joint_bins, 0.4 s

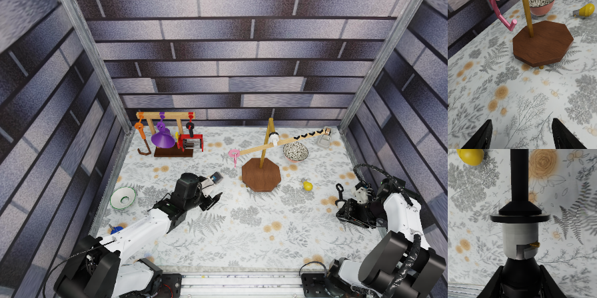R joints -35 73 52 -67 -21 -14, 200 -372 103, 22 27 -94, -31 -89 -33, 38. L joints -31 70 34 4 9 23, 303 95 134, 64 -55 -54, -75 -62 -25, 63. Camera -120 59 893, 63 0 -78, 0 -100 0

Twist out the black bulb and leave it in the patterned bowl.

179 157 119 131 58 142 0 115 170 126 198 158 190 139
